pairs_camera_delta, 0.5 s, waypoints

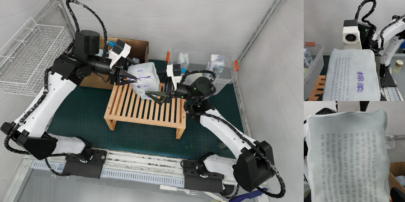R -7 -66 610, -97 -22 -10, 12 -80 59, 91. L -48 -97 568, 97 20 12, -10 83 -54, 52. Camera 879, 3 -53 -85

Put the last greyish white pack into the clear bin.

R: position x=-2 y=-7 z=-12 rotation rx=+3.0 ry=-0.6 rz=+0.2 grip=-19 | L: position x=+0 y=+0 z=+0 grip=-11
